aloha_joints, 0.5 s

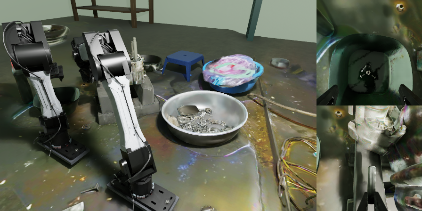R joints 64 118 97 -27 23 2, 297 276 185, 61 40 -68, 71 -66 25, 11. L joints 61 72 53 -37 5 5, 172 466 176, 34 44 -83, 80 -59 1, 87. Camera -295 -432 565, 73 45 -52, 53 -85 0
[1.059, 1.258, 0.920, -0.646, 0.081, 0.089, 0.92, 1.126, 2.055, 1.695, -0.471, 0.398, 0.033, 0.11]

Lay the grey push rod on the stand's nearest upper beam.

[1.059, 1.258, 0.920, -0.646, 0.081, 0.089, 0.92, 1.118, 2.104, 1.720, -0.451, 0.407, 0.032, 0.05]
